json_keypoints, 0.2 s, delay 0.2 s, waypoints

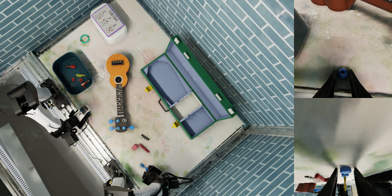R 151 -380 15, -8 33 -94, -96 -27 -1, 36. L 83 92 17, 68 5 -73, 6 -100 0, 31. Camera 307 -181 1269, 8 10 -99, 77 -64 0
{"right": {"points": [160.9, -419.4, 127.5, 178.3, -372.4, 14.9, 124.0, -387.4, 14.3]}, "left": {"points": [1.7, 85.8, 105.0, 84.9, 65.9, 16.9, 81.5, 117.2, 17.1]}}

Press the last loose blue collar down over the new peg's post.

{"right": {"points": [160.6, -419.4, 127.7, 160.6, -377.3, 14.9, 141.3, -382.6, 14.6]}, "left": {"points": [1.9, 85.8, 105.7, 84.2, 81.4, 17.9, 82.9, 101.3, 17.9]}}
